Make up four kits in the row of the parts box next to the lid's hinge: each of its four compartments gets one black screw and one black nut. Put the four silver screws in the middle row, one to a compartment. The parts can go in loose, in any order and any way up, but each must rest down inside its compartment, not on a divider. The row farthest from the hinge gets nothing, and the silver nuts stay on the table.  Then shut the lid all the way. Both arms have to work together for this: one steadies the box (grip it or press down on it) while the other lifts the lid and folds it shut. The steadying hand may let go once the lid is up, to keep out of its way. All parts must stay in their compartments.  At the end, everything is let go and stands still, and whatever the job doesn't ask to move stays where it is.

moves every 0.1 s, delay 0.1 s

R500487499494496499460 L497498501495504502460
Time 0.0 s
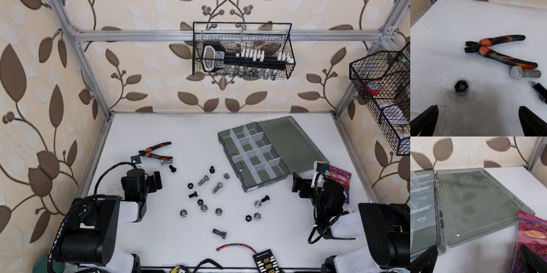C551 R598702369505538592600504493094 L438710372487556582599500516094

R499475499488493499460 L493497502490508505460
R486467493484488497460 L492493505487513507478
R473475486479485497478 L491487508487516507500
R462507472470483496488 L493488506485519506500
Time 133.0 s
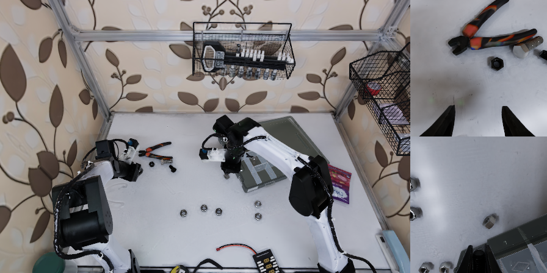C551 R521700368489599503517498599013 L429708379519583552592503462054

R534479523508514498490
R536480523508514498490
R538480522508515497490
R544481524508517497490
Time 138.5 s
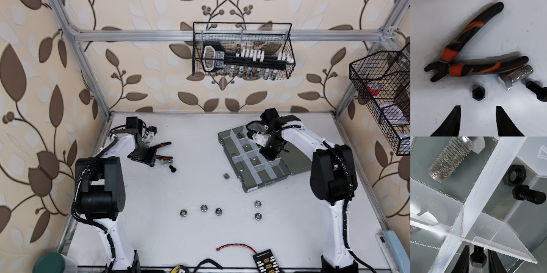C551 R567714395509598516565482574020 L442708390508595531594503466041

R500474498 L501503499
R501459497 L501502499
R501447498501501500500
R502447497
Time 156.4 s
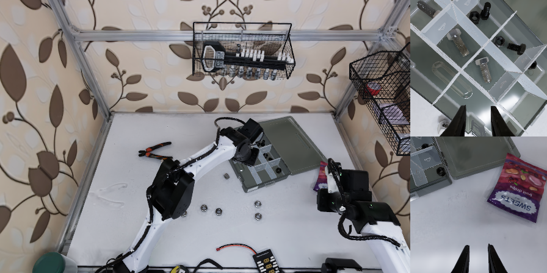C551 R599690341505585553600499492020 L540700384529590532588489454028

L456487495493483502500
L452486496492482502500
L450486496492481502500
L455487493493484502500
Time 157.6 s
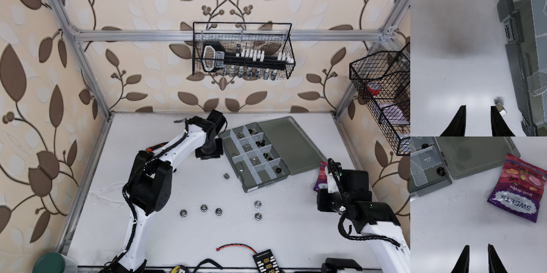C551 R599690341505585553600499492020 L504702387511597523599487504028

L459490486491484502500
L456491486490483502500
L454492485490482502500
L460491484490484502500
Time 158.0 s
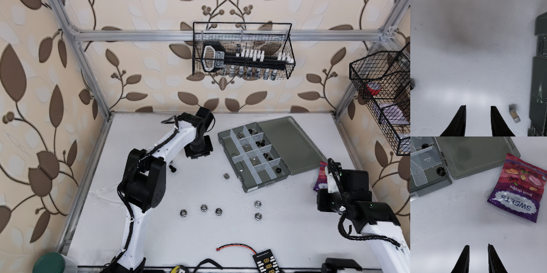C551 R599690341505585553600499492020 L493703388507598518597489521028

L456492484490483502500
L454493484489481502500
L462493483490484502500
L461495483489484502500
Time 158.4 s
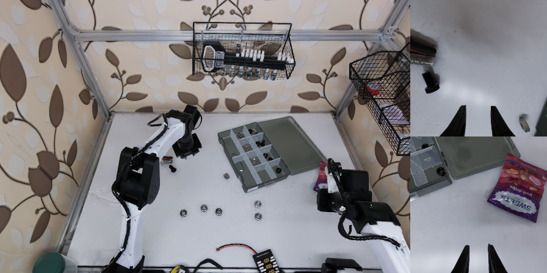C551 R599690341505585553600499492020 L479703388504599512591492540028

L464497483489485502500
L466498484489485502500
L473498485491488502500
L480502485492491502500
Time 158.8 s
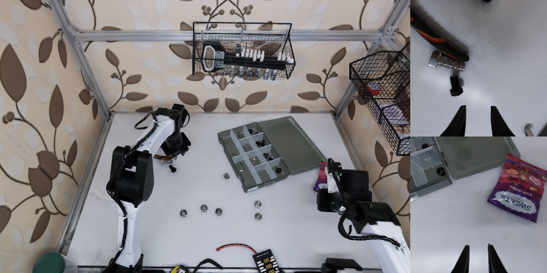C551 R599690341505585553600499492020 L471704387502600508586494551028

L486507485492494502500
L487510485492496502500
L486512485492496502500
L486514484492496502500
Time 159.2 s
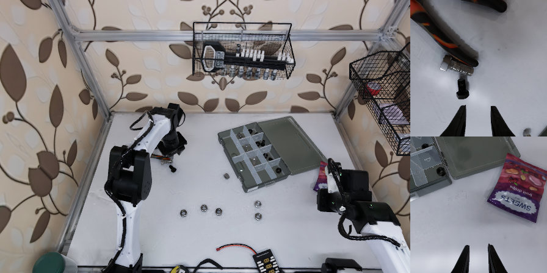C551 R599690341505585553600499492020 L468704388502600507583494556028

L487514484492497502500
L488514484492497502500
L489513485492497502500
L490512485492497502500
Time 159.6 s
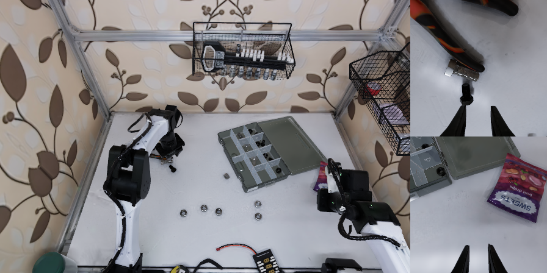C551 R599690341505585553600499492020 L466706388502600507582495557028

L491510485493498502500
L492508484493498502500
L493506484493498502500
L493504484493498502500
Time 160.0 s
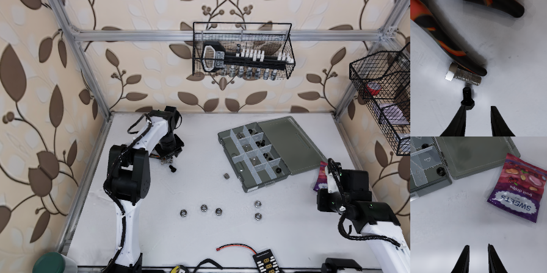C551 R599690341505585553600499492020 L465708388501600506582495558028

L493504484493498502500
L494504485493498502500
L495503487494499501500
L497501491496499501500
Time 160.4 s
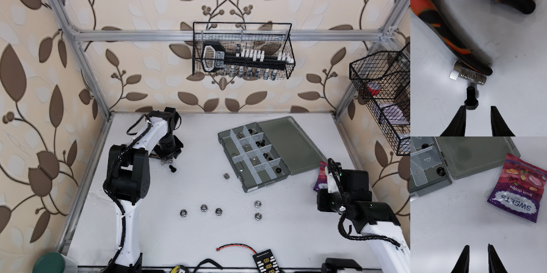C551 R599690341505585553600499492020 L464709386501600503581498559028

L498501495
L499500498
hold
hold
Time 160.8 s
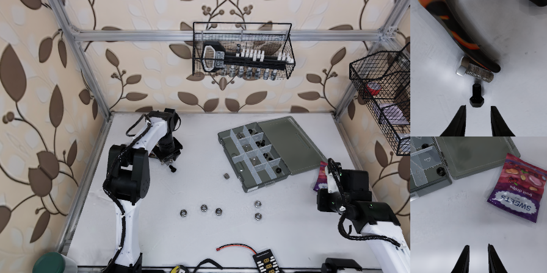C551 R599690341505585553600499492020 L464709384500600500581500559028

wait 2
L500506501
L500512500
L500517500
L500518502
L500512505
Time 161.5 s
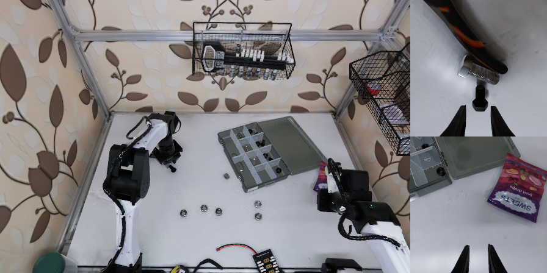C551 R599690341505585553600499492020 L463713382500600497581502559028

L500510506
L500510506
L500508505
L501510504
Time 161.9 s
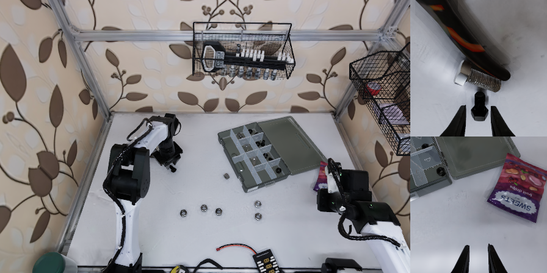C551 R599690341505585553600499492020 L463715383500600499580501559028

L501510504
L500509503
L500509504
L500509504
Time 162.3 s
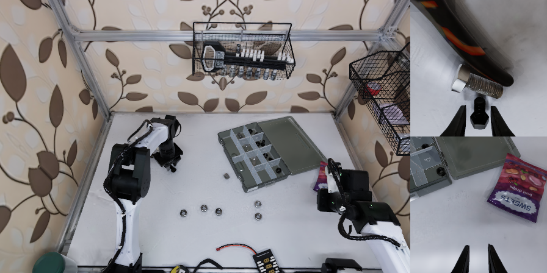C551 R599690341505585553600499492020 L463717383500600499580501559028

L500507504
L500506503
L500504503
L500503503
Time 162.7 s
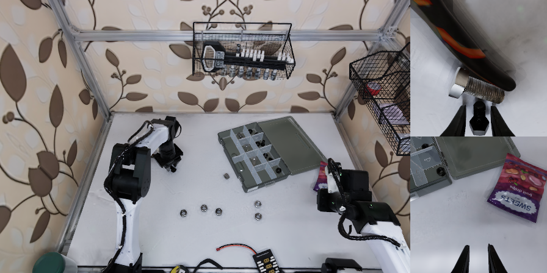C551 R599690341505585553600499492020 L463718383500600499580500559028

L500502503
L500502503
L500502502
L500502501
hold
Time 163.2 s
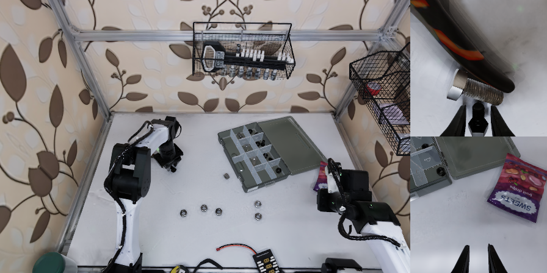C551 R599690341505585553600499492020 L463719383500600500580500559028

hold
hold
hold
hold
L500500500499501500472
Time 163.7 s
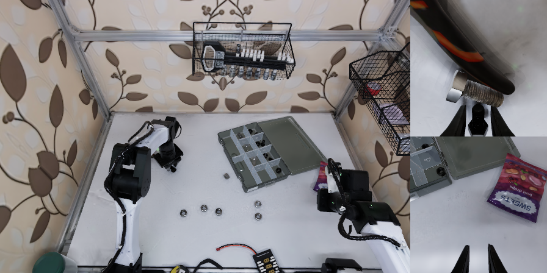C551 R599690341505585553600499492020 L463719384500600500580500559028

L500500500499501500472
L500500500500500500488
L500500501500500500488
L500500501500500500488
L501486501501501500490
L502471501
L509453500504509499490
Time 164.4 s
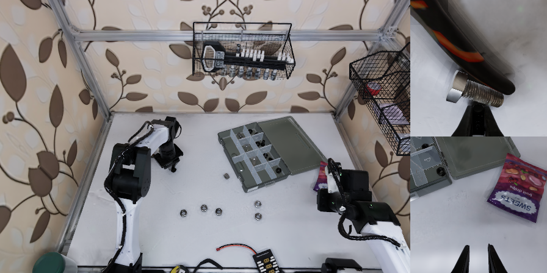C551 R599690341505585553600499492020 L463719383500600499580500559013

L516438500508515498490
L530435496511521498490
L544431494514524497490
L552439496515523496490
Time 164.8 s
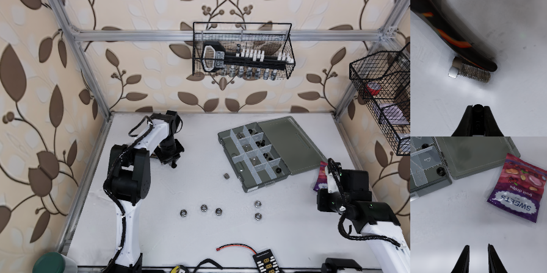C551 R599690341505585553600499492020 L468707384501600504588498547013

L552451496514521496490
L544463497512517496490
L543470498512516496490
L545470500513517496490
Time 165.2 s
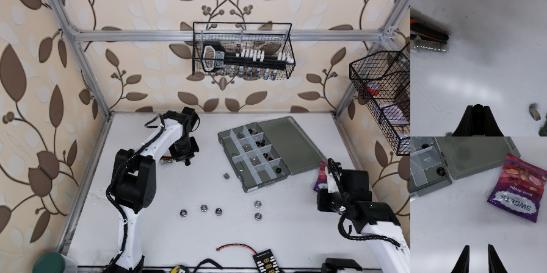C551 R599690341505585553600499492020 L481701382503600509595494531013

L546470503515516495490
L549470504516517494490
L550470506517516493490
L548470506516515493490
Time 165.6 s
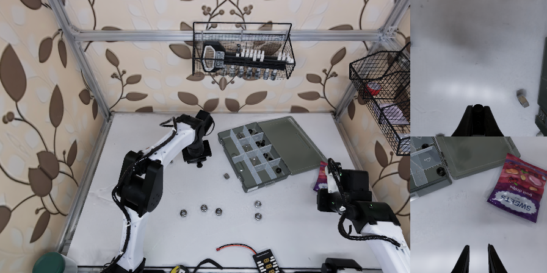C551 R599690341505585553600499492020 L496701380507599514599491513013

L549471506516516493490
L551471506516516493490
L550472507516516493490
L553474508516516493490
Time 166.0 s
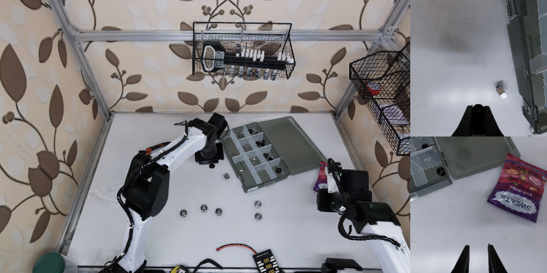C551 R599690341505585553600499492020 L509698379513597521599488497013

L554478507515517493490
L553481507514516494490
L554483506514516493490
L555482506515516493490
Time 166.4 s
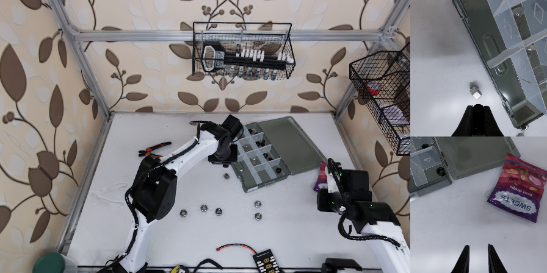C551 R599690341505585553600499492020 L522698379519595526597486481013

L554480506515516492490
L556478507515516492490
L558478506515517492490
L556478506515516492490
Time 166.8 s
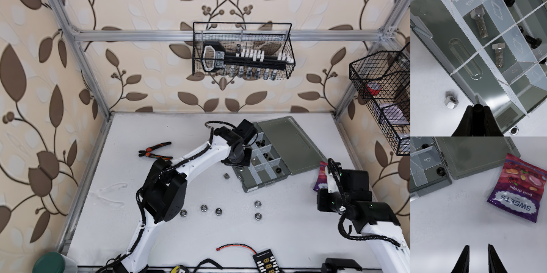C551 R599690341505585553600499492020 L534698378524592529594485468013

L557478504515517491490
L557478503515517491490
L557477504515516490490
L559477503515517490490
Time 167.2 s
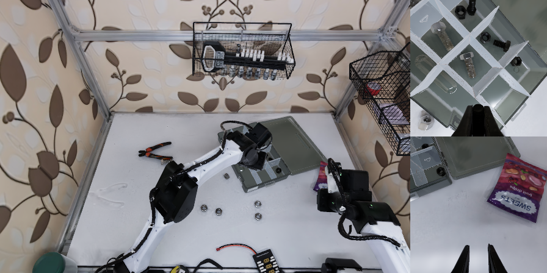C551 R599690341505585553600499492020 L550699378532589532586486452013

L557477502514516490490
L552477502513515490490
L545476502512513490490
L538479501510511491490
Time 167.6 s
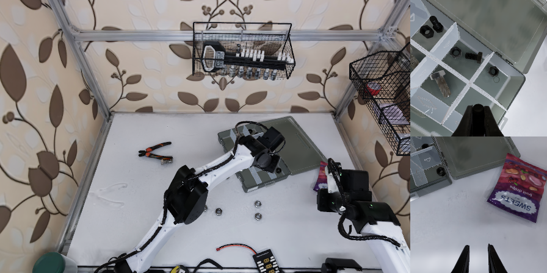C551 R599690341505585553600499492020 L562700378538586534579488440013

L534480502509509490490
L531481501508507490490
L529481500507506490490
L529479500507506490490
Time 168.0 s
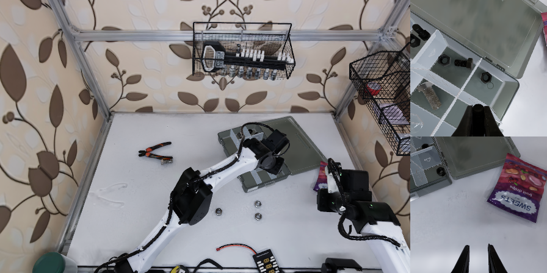C551 R599690341505585553600499492020 L565702379540585535577490437013

L529477501508506490490
L529480500507506490490
L530482499507506491490
L528483499506506491490
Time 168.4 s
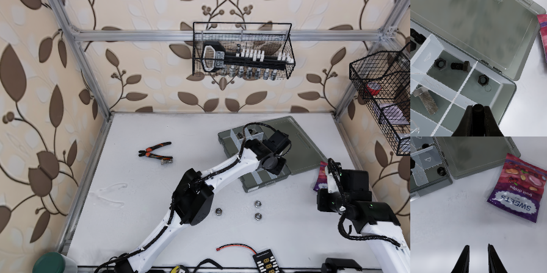C551 R599690341505585553600499492020 L567702379541584535576490435013

L526484499506505491490
L522485497505505492490
L520486498504504493490
L519486497504504493490
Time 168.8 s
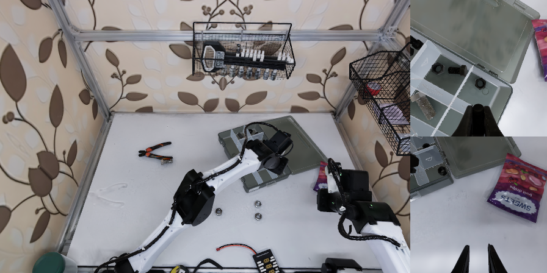C551 R599690341505585553600499492020 L570702380543582537575490435013

L518486497504504493490
L516486497504504494490
L511486500503503495490
L505489502502501496490
